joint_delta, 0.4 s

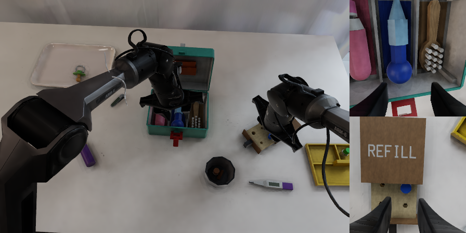R joints 11 102 -61 -16 49 86, 329 -243 73, 14 -20 -97, -85 -52 -1, 29. L joints -35 122 -98 -16 64 -25, 363 16 84, -5 -24 -97, -2 -97 24, 46. Camera 6 10 693, 50 2 -87, 5 -100 1

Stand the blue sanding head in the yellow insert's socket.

R492525527484449498499 L500500500500500500499
